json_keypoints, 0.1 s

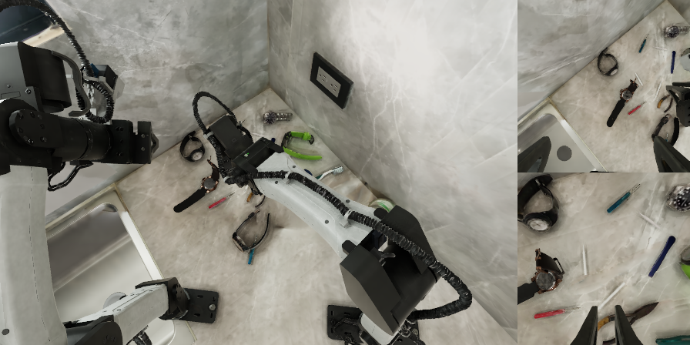R 341 101 107, 43 22 -88, 44 -90 -1, 16. L 277 282 303, 47 2 -88, 3 -100 -1, 94. Camera 60 -5 717, 39 9 -92, 10 -99 -6
{"right": {"points": [289.1, 74.9, 211.8, 332.9, 116.9, 106.8, 348.6, 84.7, 106.5]}, "left": {"points": [219.9, 279.4, 409.0, 278.5, 225.1, 302.9, 274.7, 339.0, 303.7]}}

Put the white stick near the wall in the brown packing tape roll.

{"right": {"points": [304.7, 114.1, 169.5, 351.4, 165.0, 69.7, 369.6, 134.0, 68.9]}}
